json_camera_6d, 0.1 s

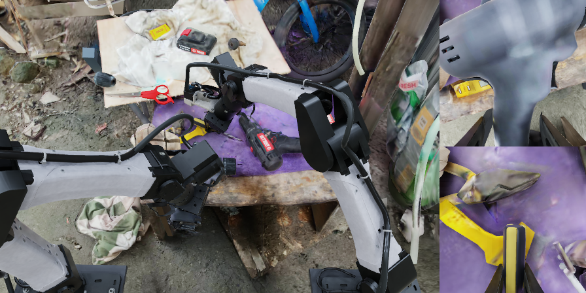R -27 -57 903, -42 37 83, 39 -75 54, 19. L -77 120 748, 7 27 96, 94 30 -15, 57. Camera 730, 0 -56 -83
{"right": {"position": [-0.027, -0.057, 0.903], "rotation": [-0.818, -0.552, -0.166, 0.395, -0.746, 0.537], "gripper": 0.019}, "left": {"position": [-0.077, 0.120, 0.748], "rotation": [0.325, -0.916, 0.236, 0.943, 0.296, -0.150], "gripper": 0.057}}

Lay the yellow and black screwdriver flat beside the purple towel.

{"right": {"position": [-0.026, -0.059, 0.903], "rotation": [-0.821, -0.546, -0.164, 0.395, -0.752, 0.527], "gripper": 0.000}, "left": {"position": [-0.079, 0.121, 0.749], "rotation": [0.330, -0.913, 0.240, 0.942, 0.304, -0.140], "gripper": 0.058}}
